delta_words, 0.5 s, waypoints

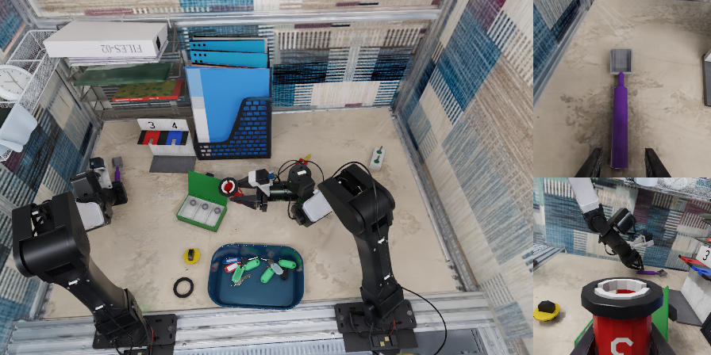R -91 747 460, -100 -5 -4, -3 -18 98, 40. L -486 848 541, -18 60 78, 97 -1 23, 36. Camera 889, 0 83 56, 100 0 0

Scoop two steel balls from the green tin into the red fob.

R close 40 L left 13 up 10 away 18 tipaway 5 tipleft 2 close 1
